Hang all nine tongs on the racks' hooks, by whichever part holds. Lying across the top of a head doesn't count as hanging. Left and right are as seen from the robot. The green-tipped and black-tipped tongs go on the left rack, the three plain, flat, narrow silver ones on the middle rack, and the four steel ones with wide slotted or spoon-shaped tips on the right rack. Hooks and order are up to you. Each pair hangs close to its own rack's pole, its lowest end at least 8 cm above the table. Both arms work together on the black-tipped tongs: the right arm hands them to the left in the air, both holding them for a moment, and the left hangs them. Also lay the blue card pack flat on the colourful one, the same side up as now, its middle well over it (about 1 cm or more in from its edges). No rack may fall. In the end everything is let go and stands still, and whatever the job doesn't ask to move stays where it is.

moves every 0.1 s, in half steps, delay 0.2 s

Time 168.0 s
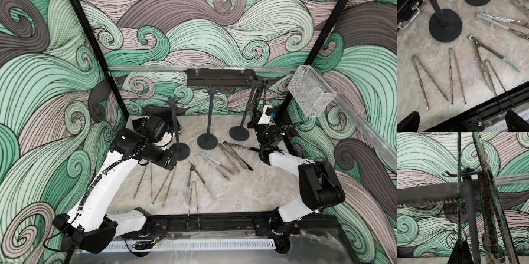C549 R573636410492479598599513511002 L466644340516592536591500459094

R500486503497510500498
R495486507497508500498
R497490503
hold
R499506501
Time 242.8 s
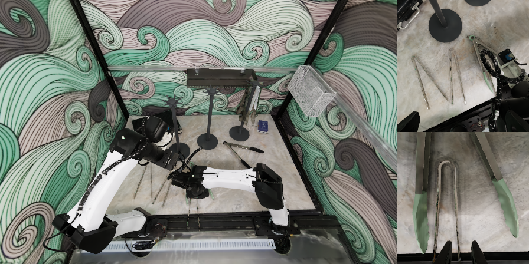C549 R501704323503599513600497505022 L466644340516592536591500459094

R498514491
R500516492
R503520494
R503522494
R504522496
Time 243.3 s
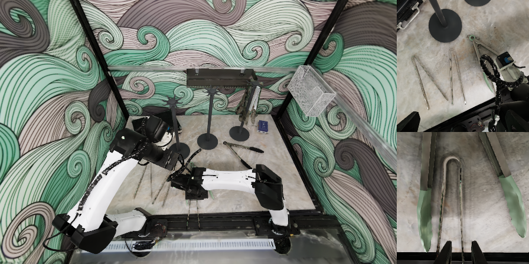C549 R500705322501599514600498506022 L466644340516592536591500459094

R504524496
R503526497
R504526499
R504528499
R506530497
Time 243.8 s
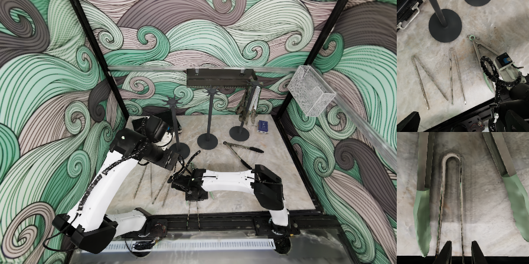C549 R500707322500599514600499505022 L466644340516592536591500459094

R506530497
R506530497
R503530497
R503528497
R504530496
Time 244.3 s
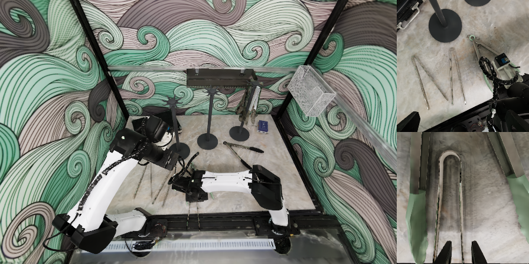C549 R500710322500599514600499505022 L466644340516592536591500459094

R506530497
R506528497
R506528497
R506530497
R506528497
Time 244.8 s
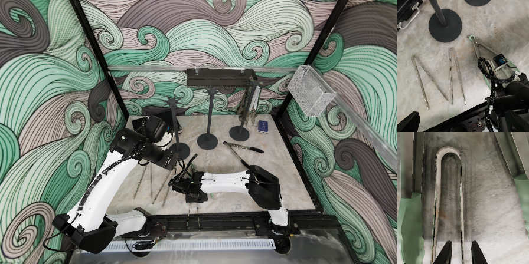C549 R499713322500599514600499505022 L466644340516592536591500459094

R506530497
R506530497
R507528496
R507530496
R500500500500500500500
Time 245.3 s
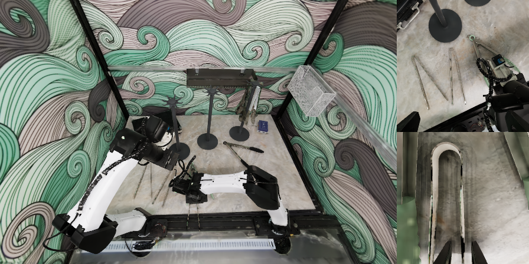C549 R499716322500599514600499505022 L466644340516592536591500459094

hold
R500498500
hold
R497496500499500501477
R497494500497500500477
R497494500497500500492
R497494500
R499474501
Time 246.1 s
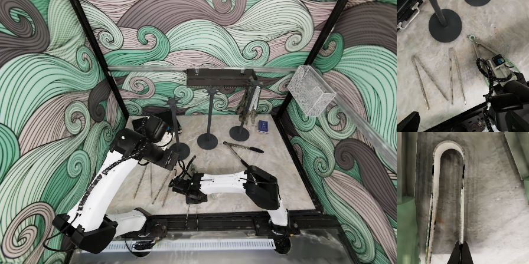C549 R499716322500599513600499505002 L466644340516592536591500459094

R501452501
R507410505504496504498
R515376508509494510498
R535342514520488522498
R544318525533482533498
